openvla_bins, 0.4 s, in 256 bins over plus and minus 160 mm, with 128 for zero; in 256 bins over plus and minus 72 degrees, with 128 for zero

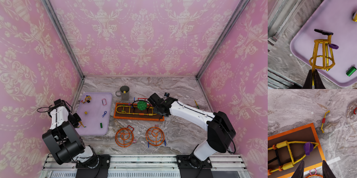R 196 149 852, 20 20 96, 92 29 -25, 32. L -389 249 816, -3 59 81, 74 -53 41, 5. Camera 882, 0 -63 -78

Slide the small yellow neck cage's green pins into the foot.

154 147 83 136 120 134 115 165 67 154 163 131 113 0
